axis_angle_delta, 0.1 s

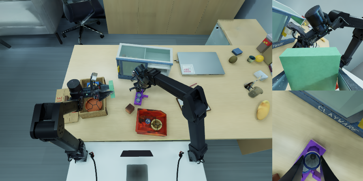R 398 -16 68, 34 16 -93, 42 -91 0, 29. L 310 150 184, 18 -98 0, -80 -15 58, 76. Camera -113 30 866, 52 -2 -85, 0 -100 2

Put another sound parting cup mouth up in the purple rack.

right position: -0.1 0.0 -2.0; rotation: 0.75 0.66 -0.08 1.8; gripper: 1.6
left rotation: -0.12 -0.53 -0.84 0.1; gripper: 6.2
